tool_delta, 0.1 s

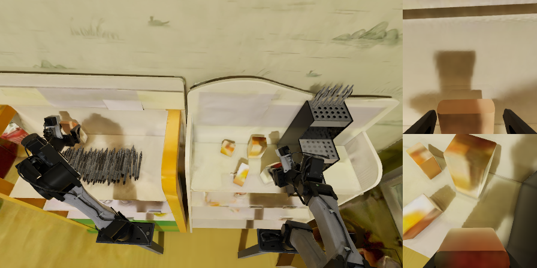R 327 798 347, -25 73 64, 94 1 35, 54. L -565 776 529, 1 22 97, 100 3 -2, 79. Camera 910, 2 84 54, 100 -2 0

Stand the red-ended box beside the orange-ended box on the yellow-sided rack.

R503503502498500501460 L486512488497497496501
